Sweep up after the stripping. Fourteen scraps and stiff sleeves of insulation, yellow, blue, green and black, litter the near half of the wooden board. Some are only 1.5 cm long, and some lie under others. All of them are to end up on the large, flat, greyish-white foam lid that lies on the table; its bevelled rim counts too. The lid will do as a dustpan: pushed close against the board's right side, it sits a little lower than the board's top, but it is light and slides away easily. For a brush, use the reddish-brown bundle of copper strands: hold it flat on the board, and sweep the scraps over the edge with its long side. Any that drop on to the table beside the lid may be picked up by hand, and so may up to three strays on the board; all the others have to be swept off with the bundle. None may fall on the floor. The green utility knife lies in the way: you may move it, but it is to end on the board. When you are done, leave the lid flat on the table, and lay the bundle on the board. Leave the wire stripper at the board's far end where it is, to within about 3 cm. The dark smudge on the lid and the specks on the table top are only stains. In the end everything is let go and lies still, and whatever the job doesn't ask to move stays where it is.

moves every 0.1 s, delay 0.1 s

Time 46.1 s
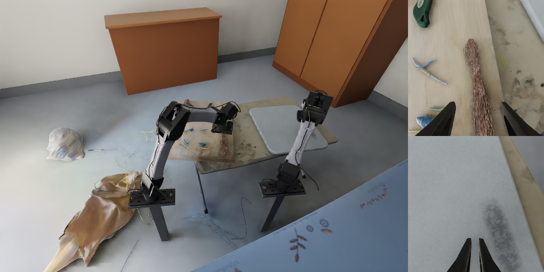C543 R665706504513586549598494483009 L530691462515581556598495482061

R581488536517496493500 L491502462499488506500
R572489531515496494500 L488502466499489506500
R551489524512496496493 L485500475500490506500
R533491517509496497493 L482499482500491506500
R514493511506495499500 L481498490501492506500
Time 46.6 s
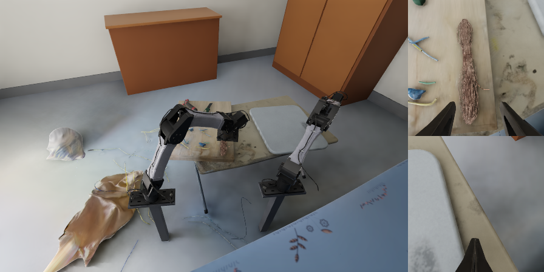C543 R693707513520577560598489481000 L533693450510583555599496488061

R505492509505495500500 L481498494501494505500
R504492508505496500500 L482497497501495505500
R504492507505497499500 L483497497501496505500
R505492507505498499500 L483497497501496505500
R506492507505498499500 L484496497501496505500
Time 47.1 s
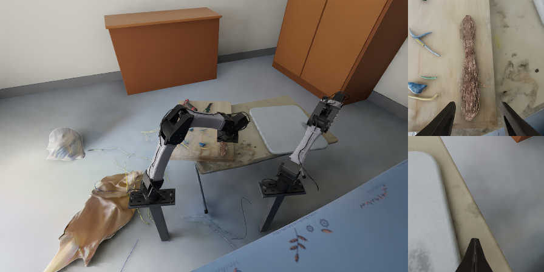C543 R693707514518577561598490484000 L532693450508583555600497492062

R506492506505498499500 L486497497501497504500
R505494504504499499500 L490498497501498503500
R503496502 L494500498
R503496503 L498502499
R502497503 L500502499
